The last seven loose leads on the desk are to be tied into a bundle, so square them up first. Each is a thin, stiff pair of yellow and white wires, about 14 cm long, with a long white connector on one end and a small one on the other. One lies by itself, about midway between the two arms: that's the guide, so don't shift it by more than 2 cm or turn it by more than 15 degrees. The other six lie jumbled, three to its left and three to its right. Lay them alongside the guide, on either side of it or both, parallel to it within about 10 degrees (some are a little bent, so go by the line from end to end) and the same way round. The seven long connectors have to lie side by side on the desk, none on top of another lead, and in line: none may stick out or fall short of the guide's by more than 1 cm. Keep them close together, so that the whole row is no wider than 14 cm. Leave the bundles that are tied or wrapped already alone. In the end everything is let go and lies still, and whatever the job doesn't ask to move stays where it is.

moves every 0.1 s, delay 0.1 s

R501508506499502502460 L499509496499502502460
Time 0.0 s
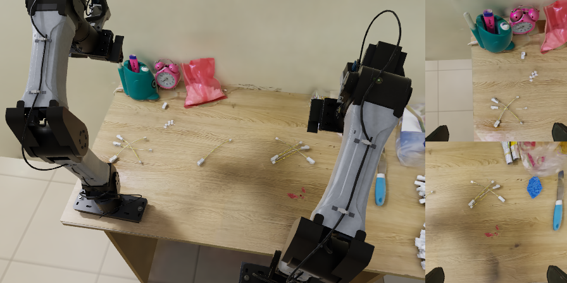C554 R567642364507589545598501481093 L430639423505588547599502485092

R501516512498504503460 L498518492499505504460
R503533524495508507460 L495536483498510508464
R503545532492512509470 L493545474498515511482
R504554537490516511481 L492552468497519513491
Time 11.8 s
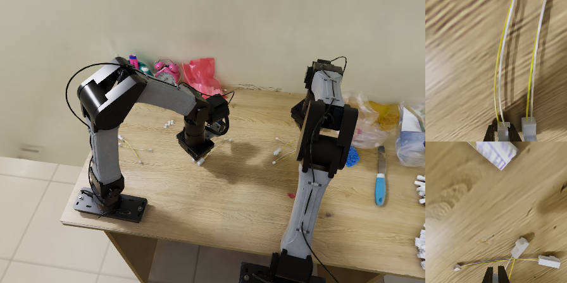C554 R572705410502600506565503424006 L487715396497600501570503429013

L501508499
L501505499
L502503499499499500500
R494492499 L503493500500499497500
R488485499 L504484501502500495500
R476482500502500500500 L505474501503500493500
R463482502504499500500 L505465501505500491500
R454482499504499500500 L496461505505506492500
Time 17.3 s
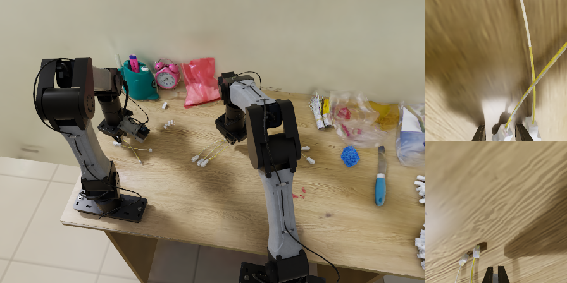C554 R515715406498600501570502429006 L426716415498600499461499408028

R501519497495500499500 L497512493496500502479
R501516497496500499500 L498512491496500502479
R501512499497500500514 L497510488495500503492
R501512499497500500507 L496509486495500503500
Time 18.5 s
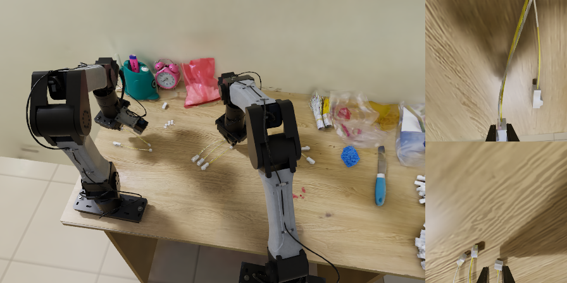C554 R516711405498600502570502429014 L425703417497599515461513409009

R542455502506511501521 L498501492
R563461507508516501521 L498503491
R577470503507520501510 L498503491
R580482496504521500500 L498503491
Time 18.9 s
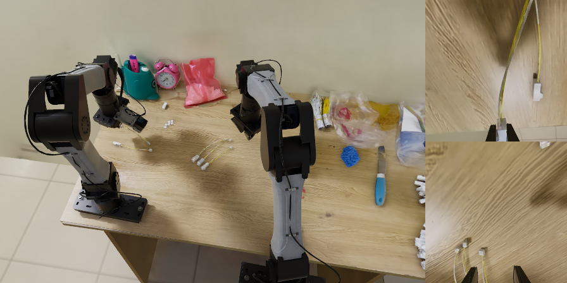C554 R533700406498600507558507419034 L425703417497599515461513409009

R577492493502520500500 L499503492
R575494494503520500500 L499502495
R571494495504518500500 L500501498
R568494495504517499500
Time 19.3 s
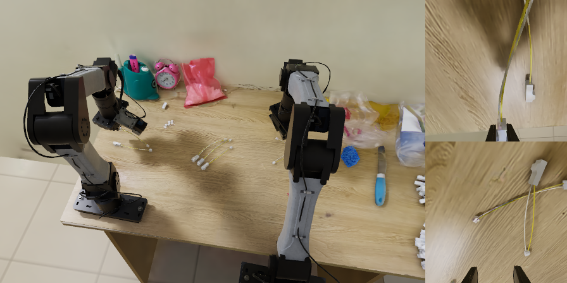C554 R559700405500600508537507407034 L425703415496599515461512409009

R552496497503513499500
R538498499502510500500
R521506503500505500500
R511515505499502501500
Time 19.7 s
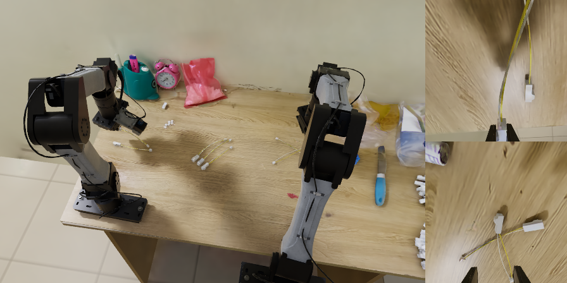C554 R572700402501600508525508403034 L425703415495599514462512408009

R506517507
R506514505498500501500
R505508503
R505505503
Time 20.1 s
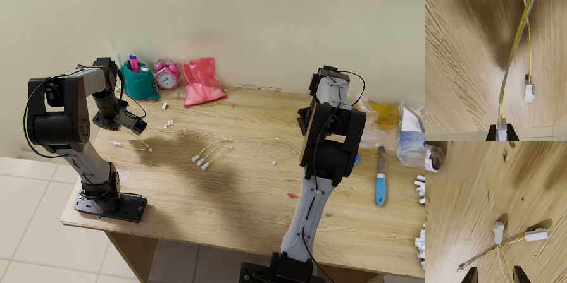C554 R573705403501600507525506403034 L425703415495599514462512408009

R505502504
R505501504
R505501504
R505501504
R505501503
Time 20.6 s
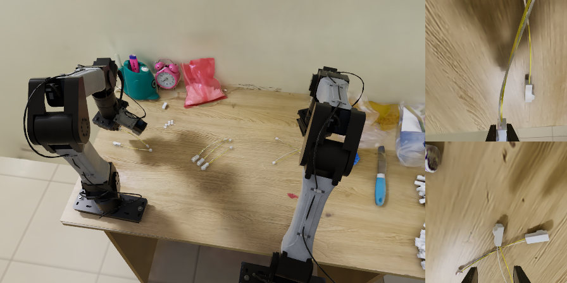C554 R573705404500600506524506403034 L425703415495599514462512408009

R503500502
hold
hold
hold
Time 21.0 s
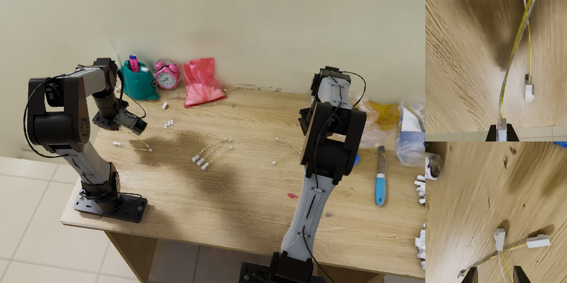C554 R574705404501600507524506403034 L425703415495599514462512408009

hold
hold
R501510500498497500492 L509499497500495498500
R502521500496494499492 L518497495500490497500
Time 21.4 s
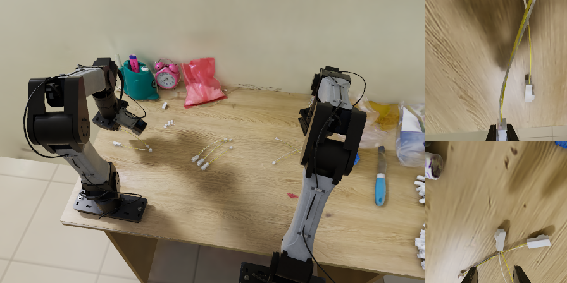C554 R574706404501600507525506403030 L425703415495599514462511408009

R502530498494495500500 L537494490500479494500
R502532498494497500500 L552493487501469492500
R502525499496498500500 L560494485500460490500
R502518499497499499500 L562495484499454489500
